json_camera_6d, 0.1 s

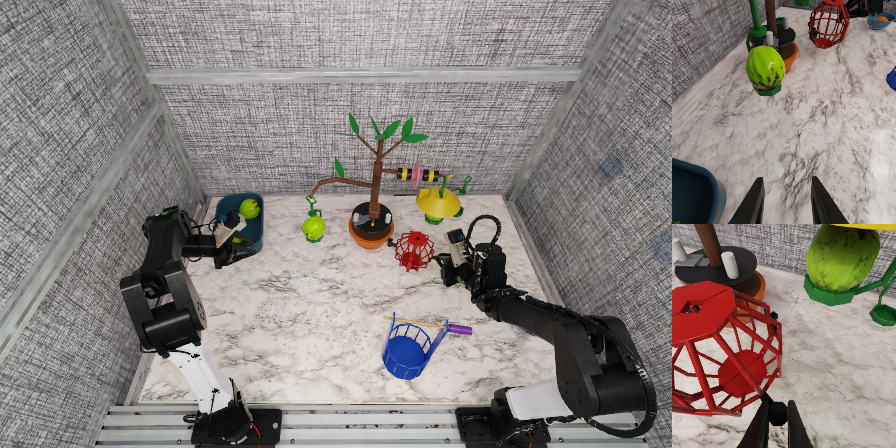R 300 96 923, -32 -30 90, 92 -32 22, 14. L -230 61 863, 81 6 58, 37 71 -59, 32. Camera 887, -1 -64 -77
{"right": {"position": [0.300, 0.096, 0.923], "rotation": [-0.221, -0.899, -0.377, 0.922, -0.319, 0.221], "gripper": 0.014}, "left": {"position": [-0.230, 0.061, 0.863], "rotation": [0.450, -0.697, -0.559, 0.370, 0.715, -0.594], "gripper": 0.032}}

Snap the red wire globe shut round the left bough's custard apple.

{"right": {"position": [0.299, 0.097, 0.852], "rotation": [-0.223, -0.902, -0.371, 0.919, -0.321, 0.229], "gripper": 0.000}, "left": {"position": [-0.230, 0.061, 0.863], "rotation": [0.449, -0.698, -0.557, 0.370, 0.713, -0.595], "gripper": 0.032}}
